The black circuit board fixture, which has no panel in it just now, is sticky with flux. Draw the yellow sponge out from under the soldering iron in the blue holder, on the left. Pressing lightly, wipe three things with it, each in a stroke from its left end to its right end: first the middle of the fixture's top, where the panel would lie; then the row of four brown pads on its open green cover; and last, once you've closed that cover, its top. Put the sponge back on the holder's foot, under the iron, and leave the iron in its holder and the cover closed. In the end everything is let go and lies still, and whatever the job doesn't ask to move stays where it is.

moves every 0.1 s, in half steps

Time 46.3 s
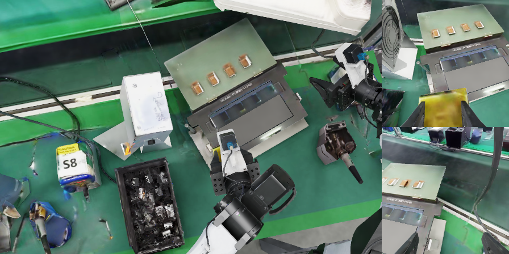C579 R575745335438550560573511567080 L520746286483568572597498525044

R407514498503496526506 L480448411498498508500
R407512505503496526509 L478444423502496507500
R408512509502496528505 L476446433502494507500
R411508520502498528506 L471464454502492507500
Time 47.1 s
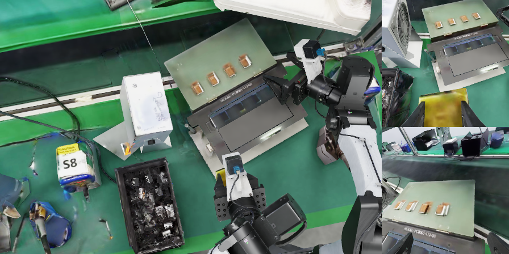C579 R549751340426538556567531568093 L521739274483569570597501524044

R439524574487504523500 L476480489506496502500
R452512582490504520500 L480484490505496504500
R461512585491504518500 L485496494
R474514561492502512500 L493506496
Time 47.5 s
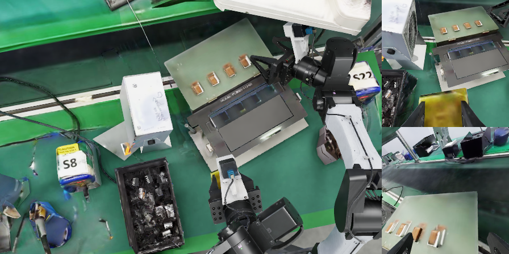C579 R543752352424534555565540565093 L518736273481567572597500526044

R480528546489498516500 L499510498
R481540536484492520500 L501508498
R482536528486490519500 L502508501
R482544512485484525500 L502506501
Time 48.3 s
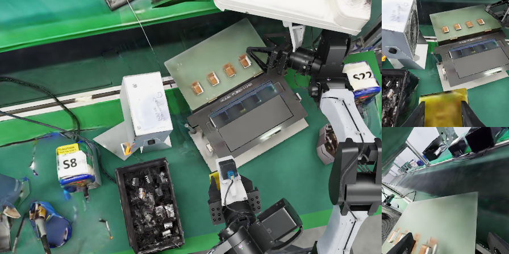C579 R540758357415526546552559562093 L517737272480567572597501526044

R481508488502484515500 L504502501
R481514488501484513500 L504502501
R479520486499484510500 L503502503
R480524484497484510500
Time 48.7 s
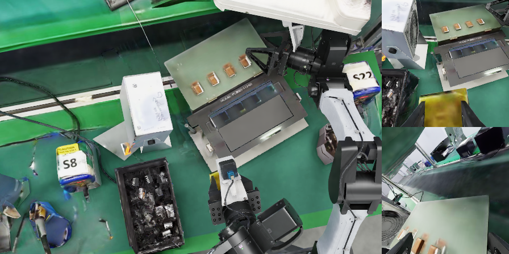C579 R538756356411520541544562565093 L517737272480567572597501526044

R480524484497484510500
R480522484497484510500
R482522484497486510500
R482522484498486508500
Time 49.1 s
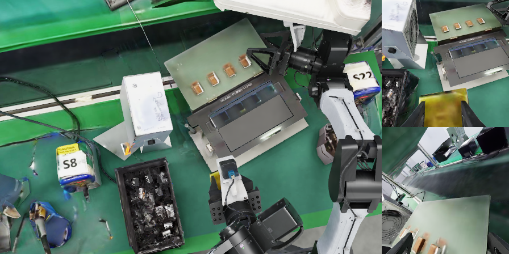C579 R539756355410519540542563566093 L517737272480567572597502526044

R482524484498486506500
R482524484498488506500
R480524484498488506500
R480524484498488506500
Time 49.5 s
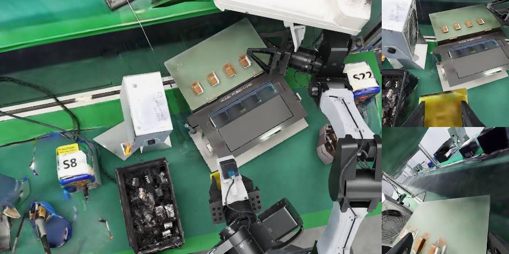C579 R539756355410518539541563566093 L518737273480567572597501526044

R482522484499488504500
R484518485497490503500
R485514487496494501500
R488508490
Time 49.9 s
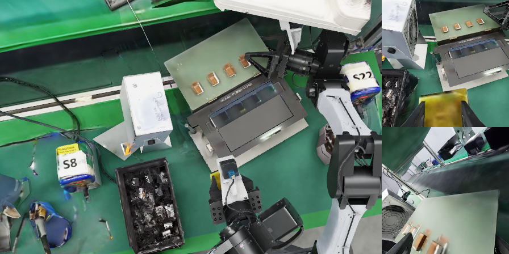C579 R537758354407516534536564568093 L518737273480567572597501526044

R496504499
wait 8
R501494496504498499500
R499488489509494498500
R501472484518490495500
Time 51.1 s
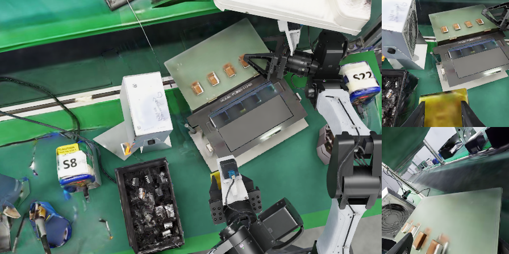C579 R536759353407516533536564568093 L518737273480567572597501526044

R500456477527486493500
R501438475536486492500
R502420478545486490500
R506410479547486489500
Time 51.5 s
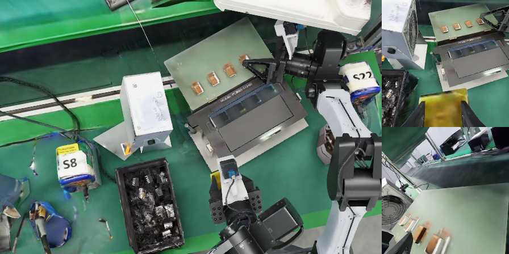C579 R536760350407519531536556575093 L518737273480567572597501526044

R507400477549486489500
R509394476549484489492
R511390476549484489492
R514390473546482492490
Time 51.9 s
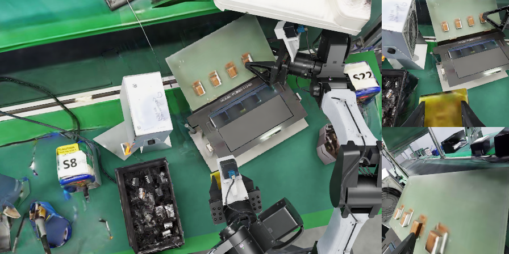C579 R537756349408523531539542582085 L518737273480567572597501526044

R513392470543480494495
R513396475540482497495
R512398479535484500500
R509404484532486503500
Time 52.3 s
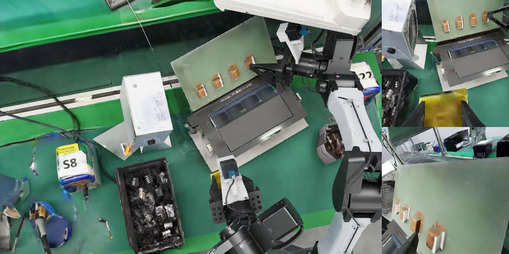C579 R539752347408526530537533587080 L518737273480567572597501526044

R504408487529488506500
R503410490527488508500
R503412490525490507500
R503412490525490507500
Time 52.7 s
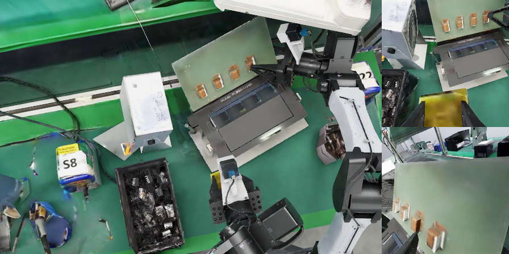C579 R539752346408526529537532587080 L518737273480567572597501526044

R503412490525490507500
R500416492523490507500
R500436494519492507500
R503476497507496504500
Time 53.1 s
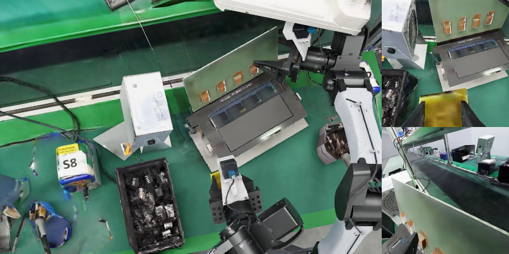C579 R539737345405519527530520593080 L518737273480567572597501526044

R506520502494500500500
R507542510488506499500
R509542513487508496500
R507542512486508498500
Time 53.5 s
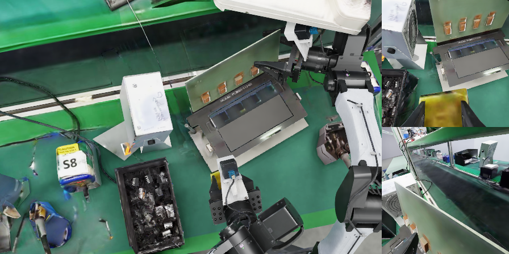C579 R538735344405517526529518594080 L518737273480567572597501526044

R507542512487506496500
R505538510488506497500
R504530507490504497500
R501514502494504498500
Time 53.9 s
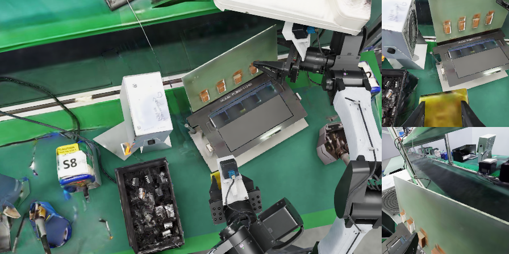C579 R539740345406519527531521593080 L518737273480567572597501526044

R501504498
hold
R501496498
R501494498
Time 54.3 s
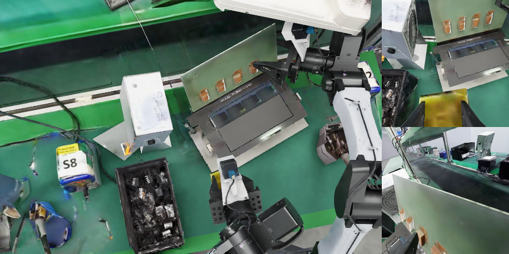C579 R539741345406520527532523592080 L518737273480567572597501526044

R499494498
R499494498
R499494498
R501494498
R501494490504496499500
R503494482506492495500
R504490472510488495494
R506482466512486493494
R506474464517484492493
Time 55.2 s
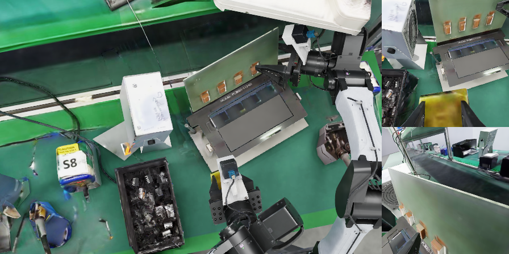C579 R540743343406524526531521593074 L518737273480567572597501526043

R508468465519484493500
R510468463520484495494
R514468465520484495500
R514472465520484497495
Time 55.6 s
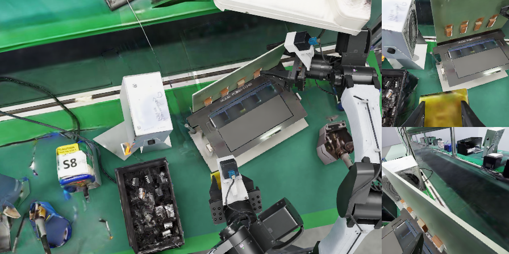C579 R543742339406527522526514596067 L518737273480567572597501526043

R516474467517484499500
R519482470517486499500
R521488471515486498500
R523498478513488499495
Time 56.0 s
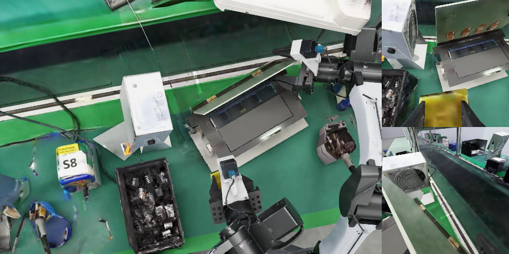C579 R546740336406528519521505598064 L518737273480567572597501526043

R524506482511488499495
R532522490510490501500
R538530498510492501500
R543540502510492501500
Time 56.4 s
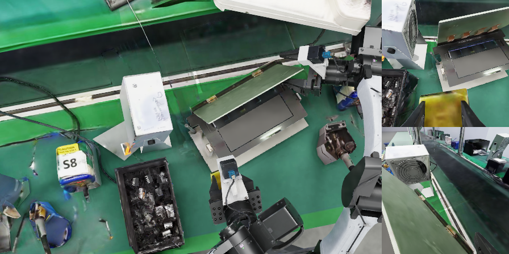C579 R551744335406529518518499598060 L518737273480567572597501526043

R544544504513494499500
R538548498515494498500
R531552492517494499500
R526558489516494496500
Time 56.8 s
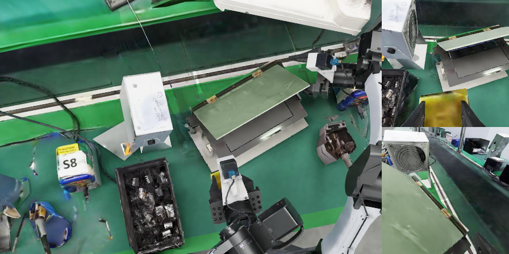C579 R558751336406530518517491598060 L518737273480567572597501526043

R523570484510496495500
R525572484504500493507
R526568489500504492507
R528544498500504492500
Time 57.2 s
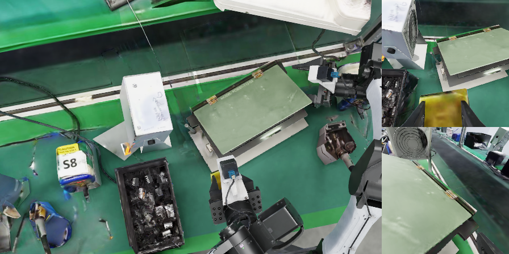C579 R562761333408533520517489598067 L518737273480567572597501526043

R529520502
R532504511501502498494 L502504513501500496500
R535502516499500498494 L507506527504498493500
R536494519497508497494 L506516543507498491500
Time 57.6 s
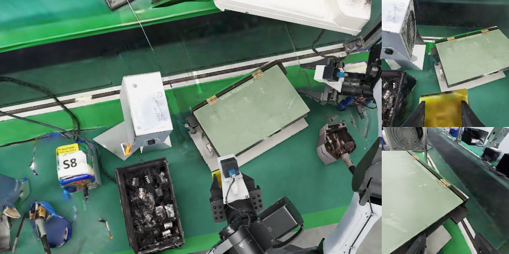C579 R567763336409536523519485597061 L519737274482566572597499526043

R535486516496516499500 L501526554506496493500
R535474510493528496500 L497536560504496495500
R539458509496538491500 L497540560
R544430515499546487500 L498540558502498499500
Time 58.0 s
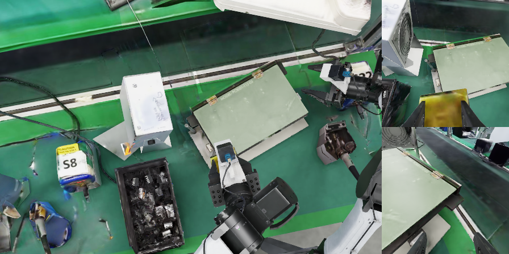C579 R572763335414539532531490595059 L518741283481565573596496529043

R551414525502550484500 L496540557
R558414529498550487500 L497540555502498499500
R564424525490548491500 L496540557
R565432519485546494500 L496540557503498497500
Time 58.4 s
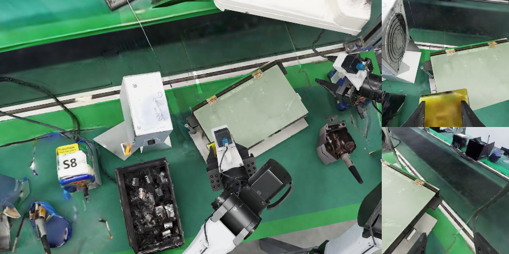C579 R579751337424544548548488587059 L517745290480565573595496530043

R561436511485542496500 L497538555
R545446509488532497500 L497528541
R540440507493526496500 L496526534
R534440506495522496500 L497524530502500499500
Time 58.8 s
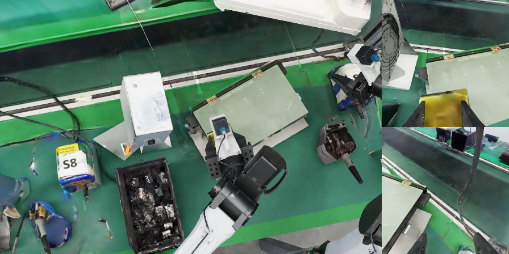C579 R587746339435549557563495577059 L516749297480564574595495531043

R532440503495522496500 L496526530
R529442500495520494500 L495528526
R523448498497514495500 L494522519
R519452499499512496500 L494516515
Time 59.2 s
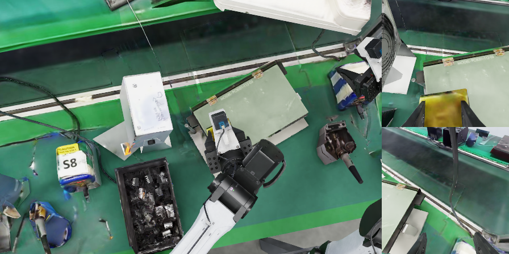C579 R590742340440552560569497572059 L516751300479564574595495531043

R518458497499510496500 L492518512498498499500
R518458497499510496500 L490522512
R517454499501510496500 L490524512
R517452499503510497500 L491520510
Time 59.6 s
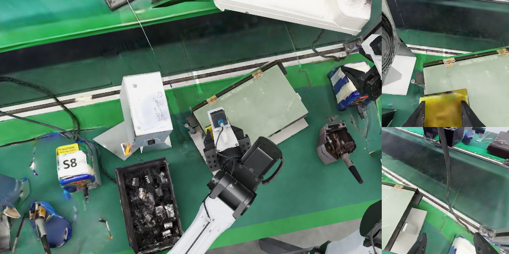C579 R592740340442554561572499569059 L516753302479565573595496532043

R513456498503510497500 L493514510498498499500
R511460497504508495500 L494514507
R507460498506504495500 L494512507
R507462498506502495500 L494508505
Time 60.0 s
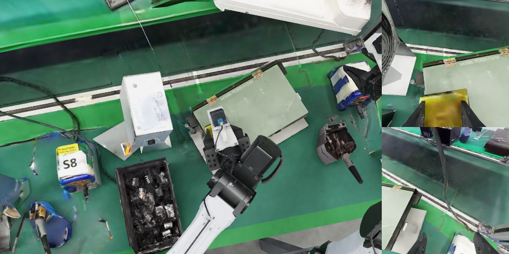C579 R593740339444555562574500567059 L515754302478565573595496532043

R504462499506502495500 L494506505
R504464499506502495500 L494506505
R502472499506502495500 L496506505
R501480496 L499504504
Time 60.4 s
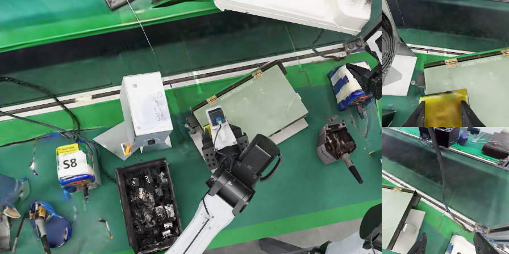C579 R594736339445554564574497567059 L515754302478565572594496532043

R502492499 L501504502
hold
R501504502
R499504502
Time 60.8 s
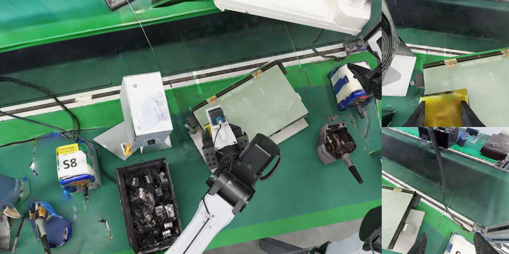C579 R594735339446554564575496566059 L515755303478565572594496532043

R499504502
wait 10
L498518499
L498532499
L498548491495502503500
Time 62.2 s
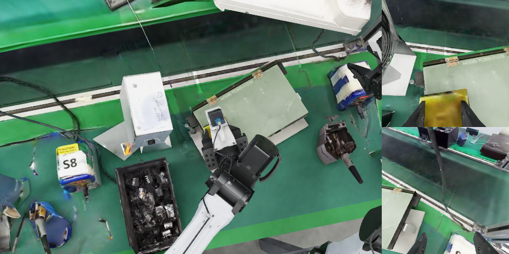C579 R594735339446554564575496566059 L514758302478566572595496532043

L499554487488504505500
L508546488489506501500
L516540488488508497500
L536534498491512493500
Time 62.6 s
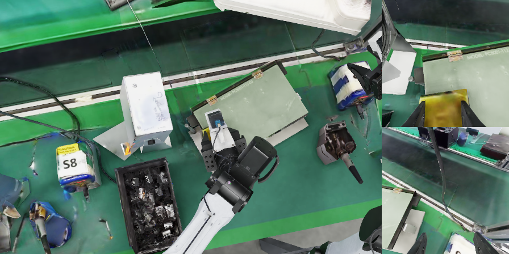C579 R594735339446554564575496566059 L514761302477566571595498532043

L556530508494516492500
L577530520496520493500
L595530531498522493500
L608534535498526491500
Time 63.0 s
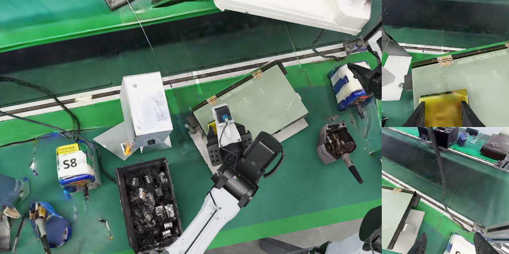C579 R594735339446554564575496566059 L518761306478564573595499530043

L614536531496528491500
L617538527494530492500
L619542526494530492500
L621546522494532492500
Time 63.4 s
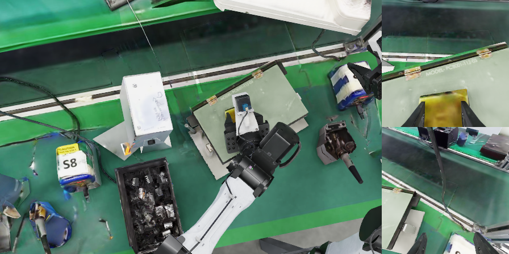C579 R594735339446554564575496566059 L529760314482561578597499523043

L617548519491532493500
L620552518491534493500
L624554519490534493500
L624556517490534493500
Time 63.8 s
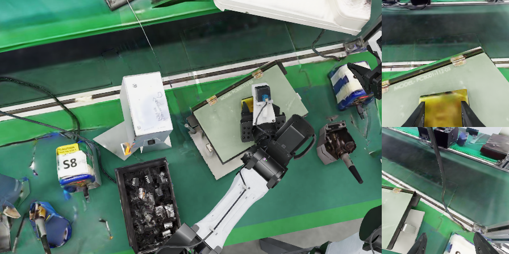C579 R594735339446554564575496566059 L539760320486557581599501516043

L627560516490536493500
L623562514489536495500
L621566512489536495500
L621570512487536494500
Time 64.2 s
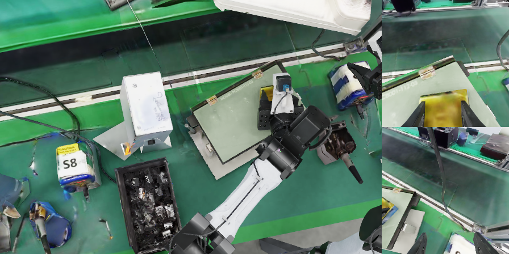C579 R594735339446554564575496566059 L551760327493554584600500508043

L620572510487536496500
L593558502488528497500
L565544492490522497500
L541508487493514496500
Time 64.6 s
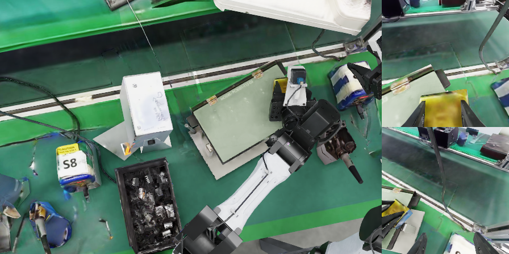C579 R594735339446554564575496566059 L558760331498552585600500503043

L531468492500510494500
L523438486500508494500
L510416480499506496500
L504428480
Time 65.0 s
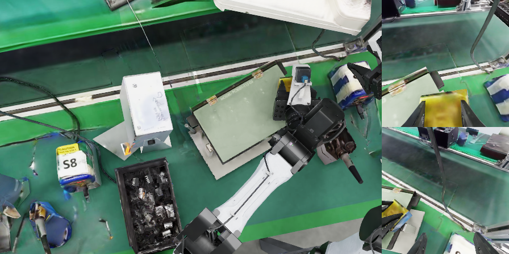C579 R594735339446554564575496566059 L561756331501553585600498500043

L502440484
L502450486
L505448489504504495500
L507444491506502493500
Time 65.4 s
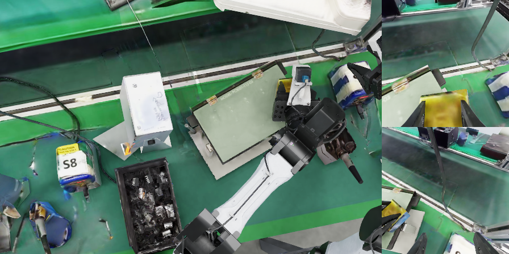C579 R594735339446554564575496566059 L560756330501555583600500499043

L509442490507502491500
L507442491507502491500
L506448493507502491500
L505464497506502493500
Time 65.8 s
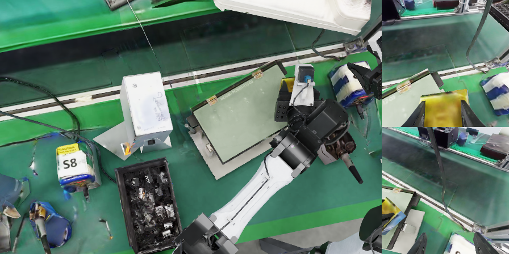C579 R594735339446554564575496566059 L561749328503553585600497498043

L501488502
L501510504
L503518505
L503518503
L501518502
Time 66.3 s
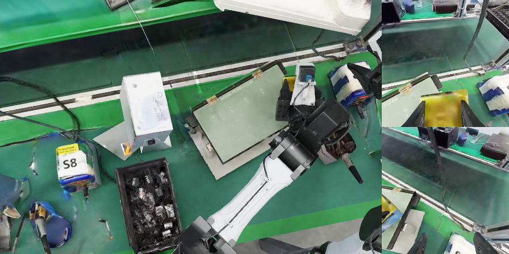C579 R594735339446554564575496566059 L561747328504552585600495498043

L501518502
L499518502
L500520500
L500520500
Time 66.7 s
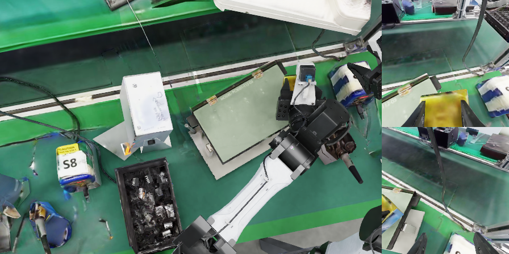C579 R594735339446554564575496566059 L561746329505551586600495498043

L500520500
L500516500
L500516500
L500516500
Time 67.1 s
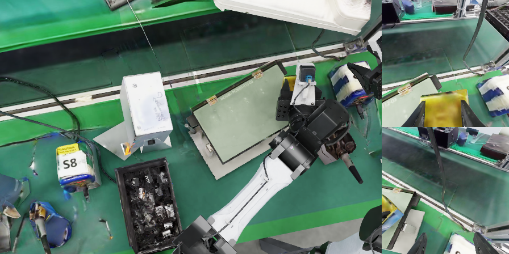C579 R594735339446554564575496566059 L561747329504552586600495498043

L500514500
L500510500
L500504500
hold
